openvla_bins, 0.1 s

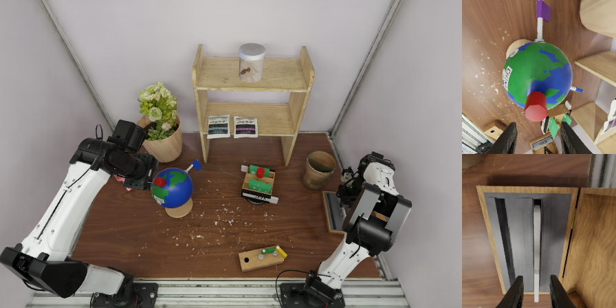R 448 198 895, 0 64 77, 100 7 -6, 26. L -247 76 731, 18 33 93, 17 -94 30, 47. Camera 883, 0 -64 -77

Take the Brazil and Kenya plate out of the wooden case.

127 130 128 127 128 128 70 128 128 128 128 128 128 130
